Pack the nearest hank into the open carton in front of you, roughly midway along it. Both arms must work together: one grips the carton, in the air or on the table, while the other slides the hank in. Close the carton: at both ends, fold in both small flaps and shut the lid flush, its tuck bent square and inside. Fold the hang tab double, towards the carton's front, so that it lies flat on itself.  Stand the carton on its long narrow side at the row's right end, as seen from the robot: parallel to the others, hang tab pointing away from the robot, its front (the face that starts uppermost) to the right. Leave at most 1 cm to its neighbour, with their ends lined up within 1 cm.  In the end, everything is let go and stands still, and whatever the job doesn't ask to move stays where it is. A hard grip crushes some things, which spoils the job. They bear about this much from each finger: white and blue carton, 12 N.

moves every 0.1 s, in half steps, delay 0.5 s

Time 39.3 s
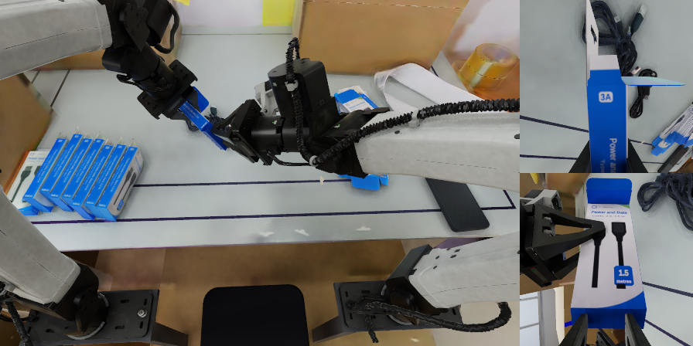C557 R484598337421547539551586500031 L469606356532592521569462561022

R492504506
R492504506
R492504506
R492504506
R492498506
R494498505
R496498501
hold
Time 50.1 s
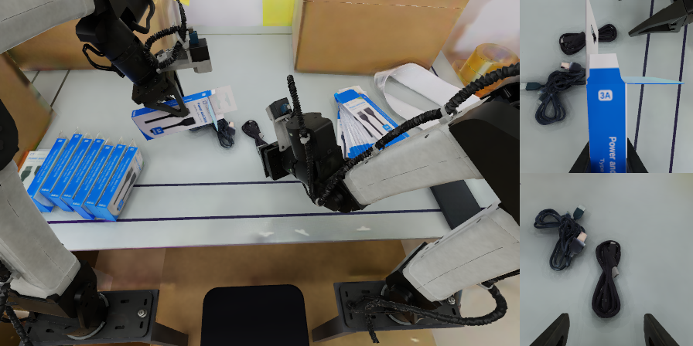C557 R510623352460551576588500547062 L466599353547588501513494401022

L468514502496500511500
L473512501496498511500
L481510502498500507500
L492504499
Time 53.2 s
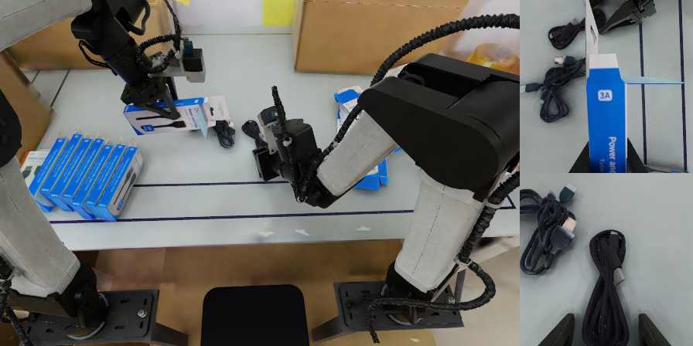C557 R506635359462554575589499545046 L462601352542591498503496400022

R498496501500500500494
R498496501500500500494
R498498501500500500494
R500500500500500500504
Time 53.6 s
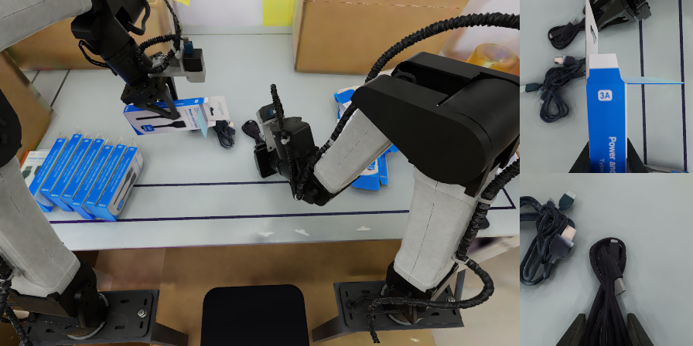C557 R505634360462552576589500545034 L462601352542591498503496400022

hold
hold
R502478496500498497500
R503458495503494495500
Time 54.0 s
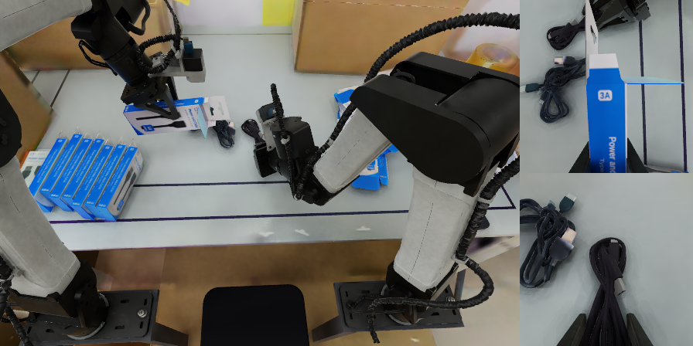C557 R505634361462552577589500545034 L462601352543590498503496400022

R511434489508482484500
R516416485513472474500
R521422478514462466500
R521442468512456460500
R519462462509452457500
R516468459509450457500
R513466462513448459500
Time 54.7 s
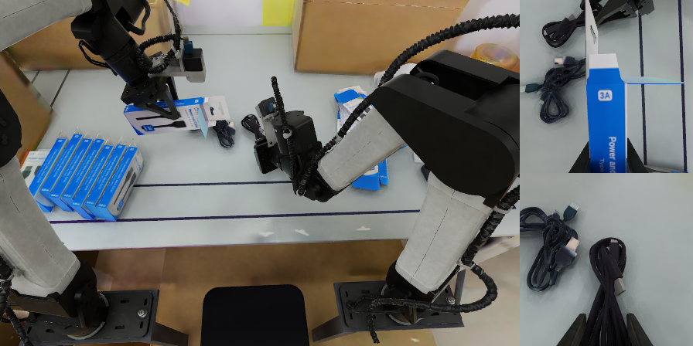C557 R507623361461548578587492549034 L462601352543590498503496400022

R510462461515448460500
R506460465519448462500
R502460468521446465500
R501460469525446467500
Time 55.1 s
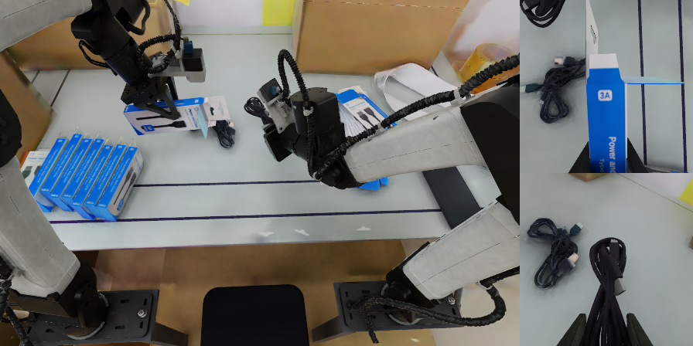C557 R511614359456549575574472561034 L462601352543590498503496400022

R501462466526446469500
R498460466528446470500
R496458465530446474500
R494460467533448477500
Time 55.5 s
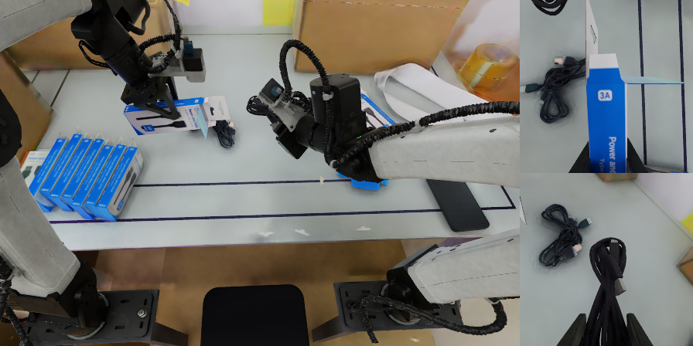C557 R513608357451550572557456569034 L462601352543590498503496400022

R493462465535448477500
R493466465537450479500
R491468463538450480500
R492474461539450482500
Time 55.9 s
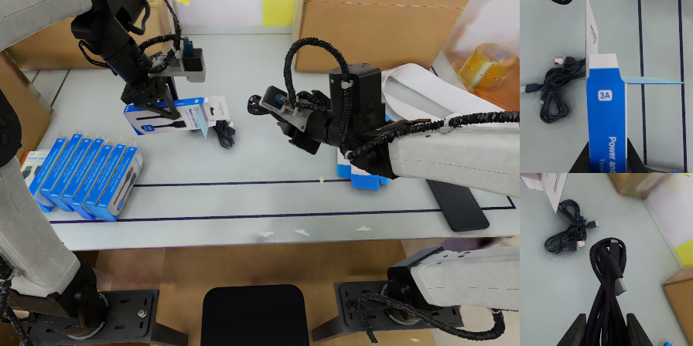C557 R516603355445549568535439572034 L462601352543590498503496400022

R491478459540450483500
R491482456542452485500
R490486455544452488500
R488490453545454490500
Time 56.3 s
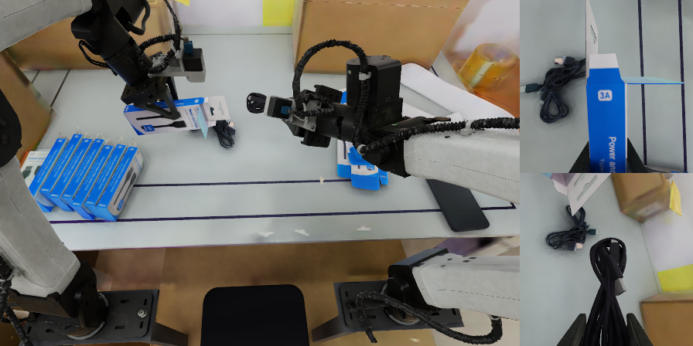C557 R516598354437543565513424564034 L462601352543590498503496400022

R487488454548454493500
R477488462551454493500
R471488470552456495500
R461496483548460496500
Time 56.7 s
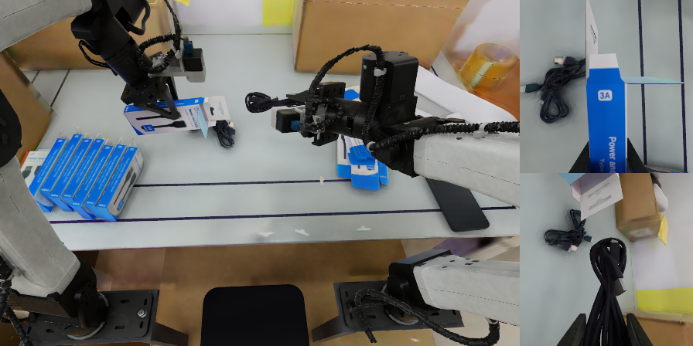C557 R517595352430537561496413549034 L462601352543590498503496400022

R460508488539466497500
R462510487532470498500
R465506484523476500500
R467504480513482500500
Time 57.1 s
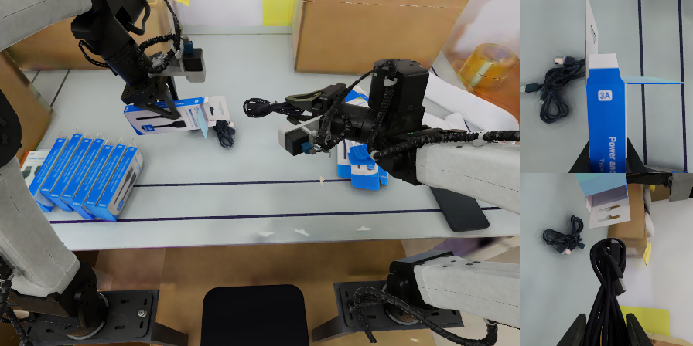C557 R515592350421526555484404523034 L462601352543590498503496400022

R469506484506484501500
R473508485503488500500
R475510491500490500500
R475504494501492502500
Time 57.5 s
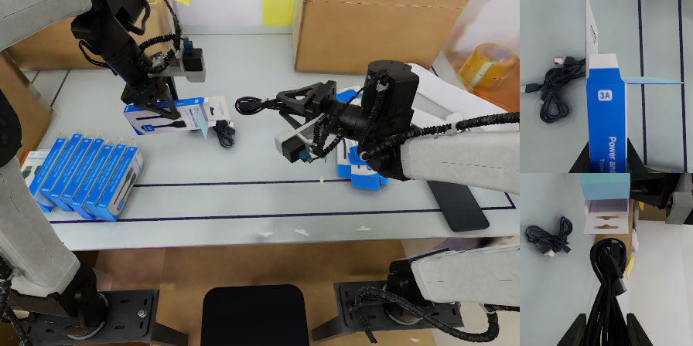C557 R512593353417520552481402508034 L462601352543590498503496400022

R480500498501494502500
R486496498501494502500
R490494497
R491496495
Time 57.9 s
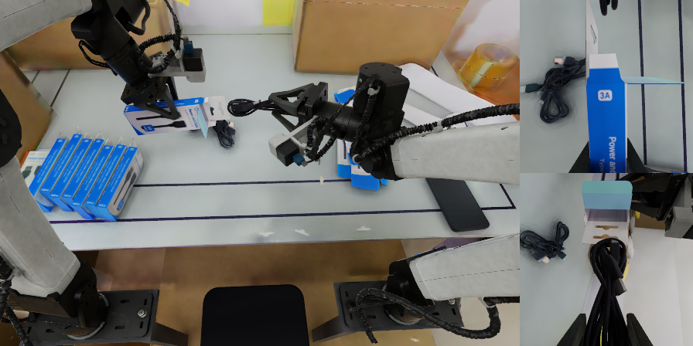C557 R508595352415520549481402506034 L462601352543590498503496400022

R492498493
R492498493
R492500493
R493500495
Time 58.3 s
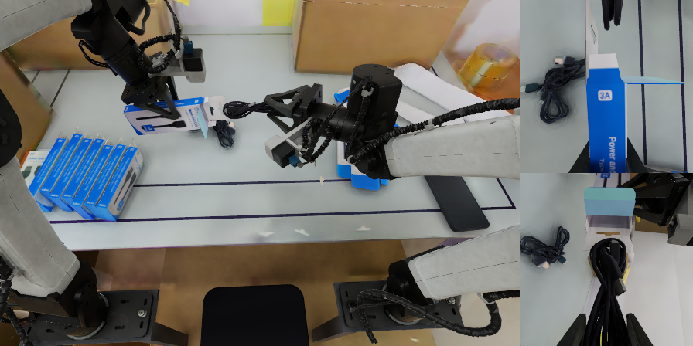C557 R507595352414519548481402505034 L462601352543590498503496400022

R496502495
hold
hold
hold
R493502501
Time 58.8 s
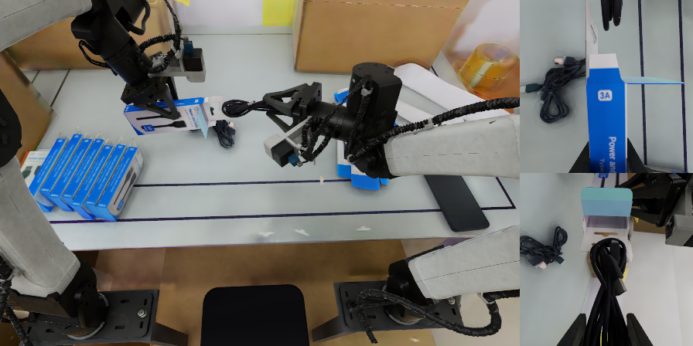C557 R506594352414519548481402504034 L462601352543590498503496400022

R488506504
R485506507
R486504508
R487502510
R489500511
R491500512
R497498510
